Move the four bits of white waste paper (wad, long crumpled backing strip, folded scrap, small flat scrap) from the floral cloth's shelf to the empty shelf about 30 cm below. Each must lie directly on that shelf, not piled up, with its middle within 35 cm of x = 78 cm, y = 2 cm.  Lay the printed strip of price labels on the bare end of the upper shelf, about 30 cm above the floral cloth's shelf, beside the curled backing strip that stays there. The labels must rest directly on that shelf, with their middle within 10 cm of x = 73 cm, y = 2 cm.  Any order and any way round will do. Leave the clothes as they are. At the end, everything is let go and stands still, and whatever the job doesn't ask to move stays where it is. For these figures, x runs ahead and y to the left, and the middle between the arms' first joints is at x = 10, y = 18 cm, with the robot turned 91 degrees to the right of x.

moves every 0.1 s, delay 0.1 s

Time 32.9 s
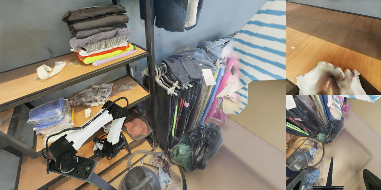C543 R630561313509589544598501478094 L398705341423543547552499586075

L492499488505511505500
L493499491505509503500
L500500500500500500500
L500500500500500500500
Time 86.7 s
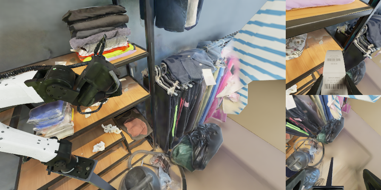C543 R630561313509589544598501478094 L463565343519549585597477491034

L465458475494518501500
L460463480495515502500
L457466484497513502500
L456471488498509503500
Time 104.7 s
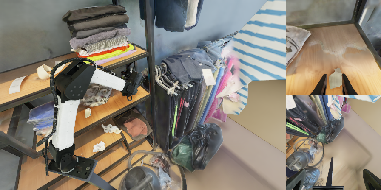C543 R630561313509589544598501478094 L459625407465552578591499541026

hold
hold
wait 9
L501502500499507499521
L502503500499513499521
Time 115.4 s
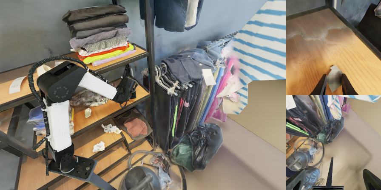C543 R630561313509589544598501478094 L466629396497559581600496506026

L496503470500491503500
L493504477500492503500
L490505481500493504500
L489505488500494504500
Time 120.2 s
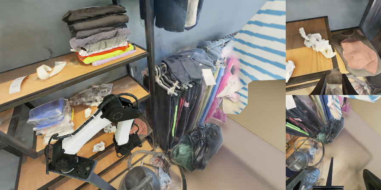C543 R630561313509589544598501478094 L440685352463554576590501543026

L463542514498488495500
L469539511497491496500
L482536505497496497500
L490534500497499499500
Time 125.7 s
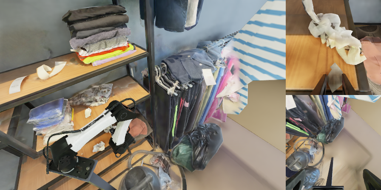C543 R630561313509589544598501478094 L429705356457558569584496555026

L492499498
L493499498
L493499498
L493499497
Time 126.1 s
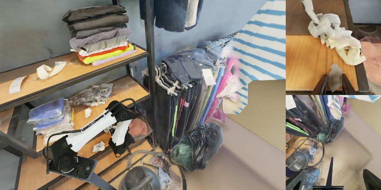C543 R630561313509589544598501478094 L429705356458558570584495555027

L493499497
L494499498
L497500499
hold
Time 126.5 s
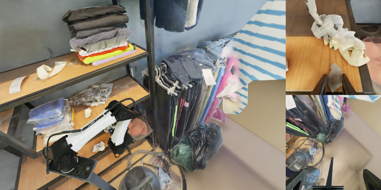C543 R630561313509589544598501478094 L428705355456558569583497555027

hold
hold
hold
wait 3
L500500500500500500518
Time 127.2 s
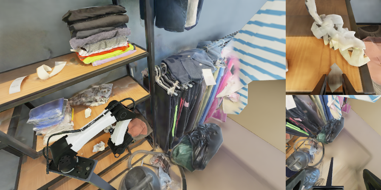C543 R630561313509589544598501478094 L428705356457558569584497555027

L500500500500500500518
L500500500500500500510
hold
hold
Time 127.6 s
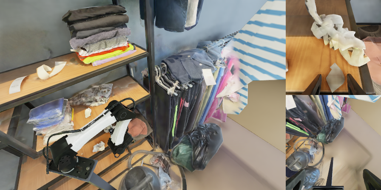C543 R630561313509589544598501478094 L428705356457558569584497555044

hold
L501495497
L503490495
L511480491501502500500
L522470490503504499500
L535456490505508499500
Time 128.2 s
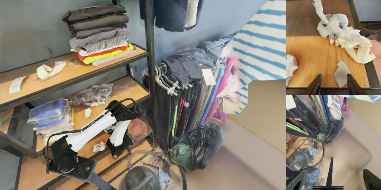C543 R630561313509589544598501478094 L427702351458559569585500552044

L539448489507509500500
L536440486507510502500
L533436484508511504500
L527431485508511505506
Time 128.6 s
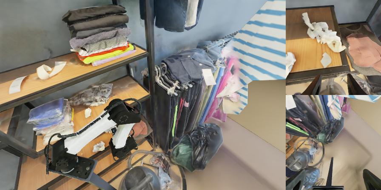C543 R630561313509589544598501478094 L440689347469558575591497541044

L524428487508510506506
L519424490508509506509
L516421493509509506506
L507421496508508507509
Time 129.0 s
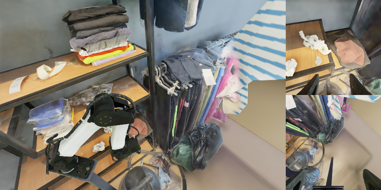C543 R630561313509589544598501478094 L451665342480553583596494527055

L501423498508507508506
L493427502507505509509
L488430505506504509506
L479436509505502509500
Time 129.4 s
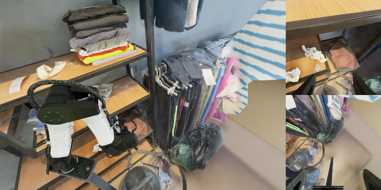C543 R630561313509589544598501478094 L452643342486548586598492520066

L471441512504500509500
L459452516502496509500
L454460517500494509500
L449472517498491508500
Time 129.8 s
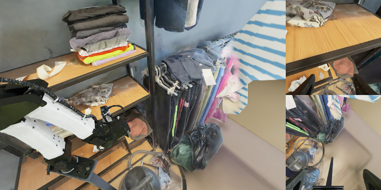C543 R630561313509589544598501478094 L443629346483546587597491523066

L448481517496490506500
L447490515494489505500
L448495514494489502500
L454498511494490501500
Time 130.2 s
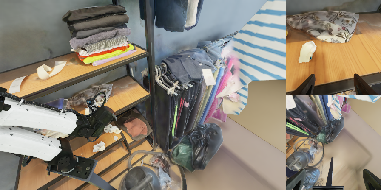C543 R630561313509589544598501478094 L421624352464548580591498542066

L459498511496490498500
L471497511498492497500
L477495511501494495500
L491493510503498495500
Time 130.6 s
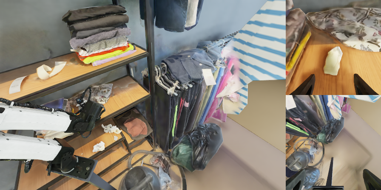C543 R630561313509589544598501478094 L406626353452553570583503555066

L500491509504501496500
L507489509505502496500
L507488509506502496500
L507488509506501496500
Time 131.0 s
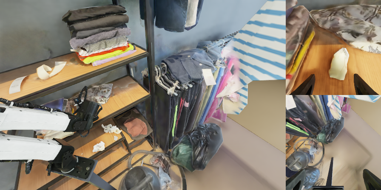C543 R630561313509589544598501478094 L404627353451555568583504556066

L506488509506501496500
L506489508506501497500
L505491507504501497500
L503494505503500498500
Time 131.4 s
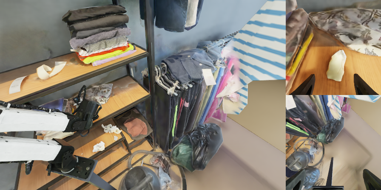C543 R630561313509589544598501478094 L405625354453553571583500555066

L502496504
L502497503
L502497503
L501498502
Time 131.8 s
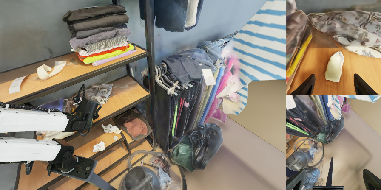C543 R630561313509589544598501478094 L406624355454553572584498555066

hold
hold
L499501499
L499501499
L499501499
L499501499
L499501499
L499501499
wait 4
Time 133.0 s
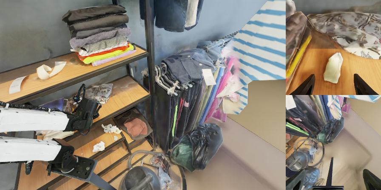C543 R630561313509589544598501478094 L406624355454552572583498555066

L495510506
L491519513
L490523517
L494521518502504499500
L499512516504505498500
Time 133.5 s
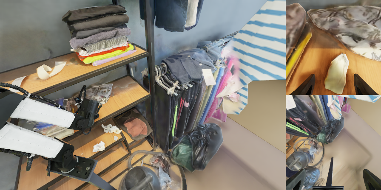C543 R630561313509589544598501478094 L402631358450554568581502559066

L502507514504506498500
L503503508503505498500
L502502503502505499500
L502502499501504500500
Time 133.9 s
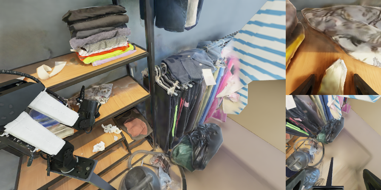C543 R630561313509589544598501478094 L402632362452552570582498557066

L501504497499503500500
L501505495498503500494
L500505495498503500494
L500504496498503500489
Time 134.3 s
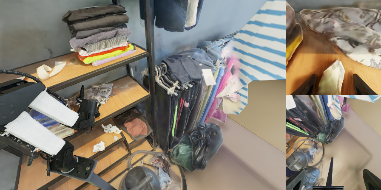C543 R630561313509589544598501478094 L402632362453552572583497556062

L500503498499502500489
L501502499499501500489
L502502499499501499489
L502502499499501499489
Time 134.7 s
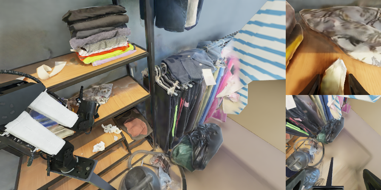C543 R630561313509589544598501478094 L402633362454552572584498555044

L501502498499501500489
L501502498499500500489
L501502498499500500494
L500502498499500500494
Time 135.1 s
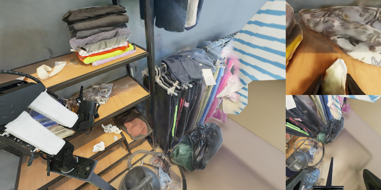C543 R630561313509589544598501478094 L402633362454552572584498555040

L499502498499500500494
L499502498499500500504
L500502498
L500502498
L500502498
L499502498
L499502498
L499502498
L500502498
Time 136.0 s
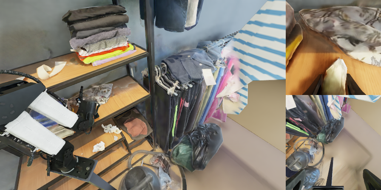C543 R630561313509589544598501478094 L402633362454552572584498555040

L500502498
L499502498
L499502498
L499502499
L500502499
L500502499
L500502499
L499502499
L500496498
L501490497
L504482492
L508475490
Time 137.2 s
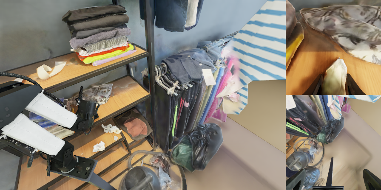C543 R630561313509589544598501478094 L402632360455554571584500554040

L507477495
L501482500503497501500
L497486505504496502500
L499483510507496501500
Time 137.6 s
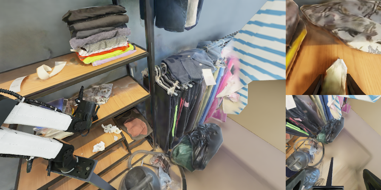C543 R630561313509589544598501478094 L404631356457558569585501552040

L500479513509497501500
L500479514510497501500
L501479514509497500500
L502482513508498500500
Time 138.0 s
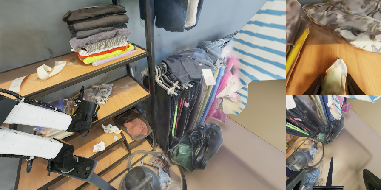C543 R630561313509589544598501478094 L403630356454556569584502554040

L502486510507499499500
L501494504504499499500
L501497502
L501499501
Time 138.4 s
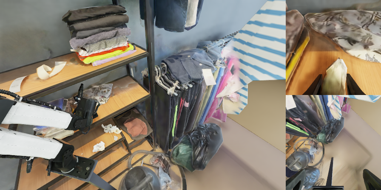C543 R630561313509589544598501478094 L403627358454553571583499555040

hold
hold
hold
hold
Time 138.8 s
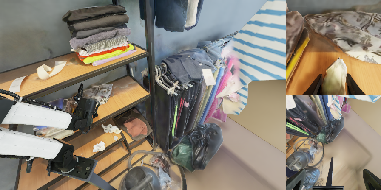C543 R630561313509589544598501478094 L404626358454552572583498555040

hold
L512498498501503500500
L525496497502506500500
L540493492504509501500
L545493487505509502500
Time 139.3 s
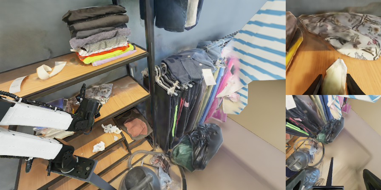C543 R630561313509589544598501478094 L412625359461550578588494548040

L549493481506510502500
L549495477506510502500
L546501473506509503500
L544506471505509505500
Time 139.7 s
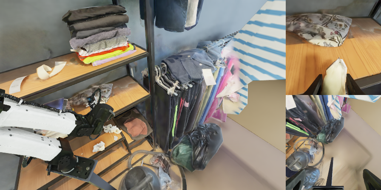C543 R630561313509589544598501478094 L435621353479543588595487529040

L537514471505507505500
L532518473505506505500
L522529476504502505500
L516537479503501505500
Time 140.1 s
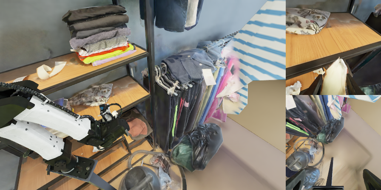C543 R630561313509589544598501478094 L450626345490539591598485516040

L505548485501497505500
L496554489500495505500
L487560496499491504500
L482563499499490502500
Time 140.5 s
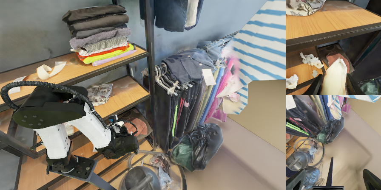C543 R630561313509589544598501478094 L454642340488540591598490517040

L475565504498487501500
L468566507497485501500
L461566512496482501500
L456567513494480502500
